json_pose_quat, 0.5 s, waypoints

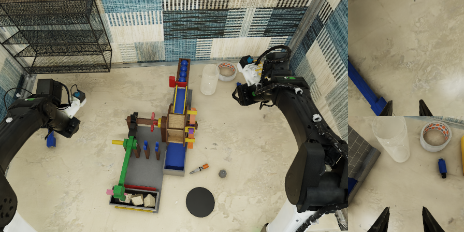R 478 -294 144, 51 28 -82, 33 -94 -11, 45. L 412 304 82, 27 4 -96, -49 -85 -17, 36. Camera 19 -46 827, 49 -2 -87, -5 -100 -1
{"right": {"position": [0.478, -0.294, 0.144], "rotation": [0.104, -0.941, -0.146, -0.286], "gripper": 0.045}, "left": {"position": [0.412, 0.304, 0.082], "rotation": [0.056, -0.954, 0.264, -0.127], "gripper": 0.036}}

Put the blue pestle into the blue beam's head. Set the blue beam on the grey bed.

{"right": {"position": [0.580, -0.355, 0.060], "rotation": [-0.026, -0.933, -0.234, -0.271]}, "left": {"position": [0.442, 0.378, 0.069], "rotation": [0.033, -0.976, 0.011, -0.214]}}
